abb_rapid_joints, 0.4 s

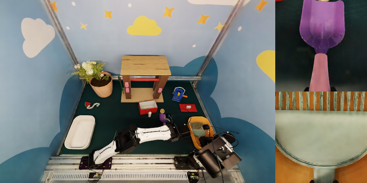R joints -61 68 21 -28 -23 -59, 148 -441 18, 45 -1 -89, 0 -100 1, 22. L joints -75 136 117 -58 -33 -71, 209 -166 84, 57 -6 -82, -5 -100 4, 22. Camera -105 57 884, 64 -2 -77, 0 -100 2
T_ROB_R: MoveAbsJ [-60.9,68.5,21.3,-28.4,-23.4,-58.5], vmax, fine, tool0;
T_ROB_R: g_MoveTo 21.8;
T_ROB_L: MoveAbsJ [-75.3,135.7,117.0,-58.1,-32.6,-71.0], vmax, fine, tool0;
T_ROB_L: g_MoveTo 22.2;

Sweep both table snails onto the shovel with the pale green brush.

T_ROB_R: MoveAbsJ [-60.9,68.4,21.2,-28.4,-23.4,-58.4], vmax, fine, tool0;
T_ROB_R: g_MoveTo 4.8;
T_ROB_L: MoveAbsJ [-73.0,138.3,116.8,-54.7,-28.6,-69.2], vmax, fine, tool0;
T_ROB_L: g_MoveTo 4.3;
